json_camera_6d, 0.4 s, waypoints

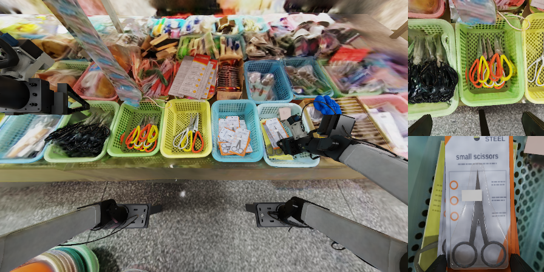R 372 27 551, -4 -5 100, 96 -28 3, 63. L -363 -80 323, 2 -1 100, 100 0 -2, 92. Camera 575, -1 -46 -89
{"right": {"position": [0.372, 0.027, 0.551], "rotation": [-0.281, -0.958, -0.063, 0.959, -0.283, 0.028], "gripper": 0.063}, "left": {"position": [-0.363, -0.080, 0.323], "rotation": [-0.002, -1.000, -0.006, 1.000, -0.002, -0.025], "gripper": 0.092}}

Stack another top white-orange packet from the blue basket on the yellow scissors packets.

{"right": {"position": [0.372, 0.027, 0.552], "rotation": [-0.280, -0.958, -0.064, 0.959, -0.282, 0.029], "gripper": 0.075}, "left": {"position": [-0.363, -0.080, 0.323], "rotation": [-0.002, -1.000, -0.007, 1.000, -0.002, -0.025], "gripper": 0.092}}
